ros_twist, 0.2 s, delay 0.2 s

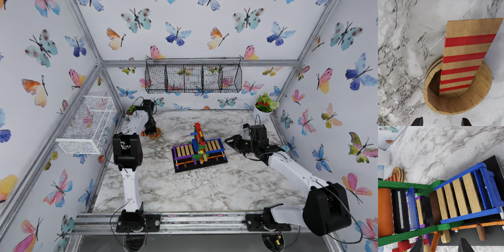R 344 -144 173, 56 58 -59, -6 -68 -73, 32. L 483 296 89, 23 4 -97, 93 28 23, 34. Camera -117 68 881, 63 0 -78, -1 -100 0

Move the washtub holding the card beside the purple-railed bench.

right_twist: {linear: {x: 0.000, y: 0.000, z: 0.000}, angular: {x: 0.00, y: 0.00, z: 0.00}}
right_gripper: {position: 0.032}
left_twist: {linear: {x: -0.004, y: -0.001, z: -0.005}, angular: {x: -0.01, y: 0.02, z: 0.00}}
left_gripper: {position: 0.035}
